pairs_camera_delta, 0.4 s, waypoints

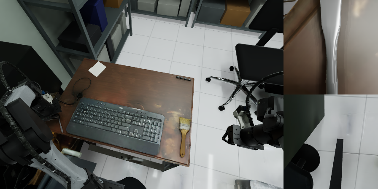R 346 176 562, -8 40 91, 98 22 -2, 49. L -424 113 731, 1 50 87, 88 -41 23, 7. Camera 705, 0 -50 -87

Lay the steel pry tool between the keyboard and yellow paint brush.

R: position x=+0 y=+0 z=+0 grip=+1 | L: position x=+1 y=-26 z=-45 rotation rx=-0.1 ry=+0.2 rz=-0.1 grip=-7
